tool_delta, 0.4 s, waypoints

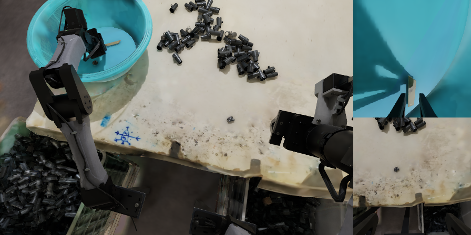R 263 397 109, 13 89 45, 97 -1 -26, 92. L -327 671 571, 3 80 60, -30 -56 77, 19. Camera 700, 0 94 33, 100 0 0

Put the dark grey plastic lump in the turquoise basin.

R500500500500500500501 L442507416491497526504
